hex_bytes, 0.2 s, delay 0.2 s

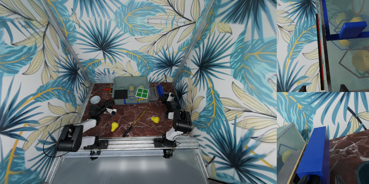R 300 765 535, -15 9 98, 92 37 11, 36. L -222 731 437, 65 6 76, -9 100 0, 44. Camera 923, 2 80 60, 100 -3 0

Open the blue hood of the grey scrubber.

7CD79E7827AC7EB8079EB7A37FB7C482C9497D28A7
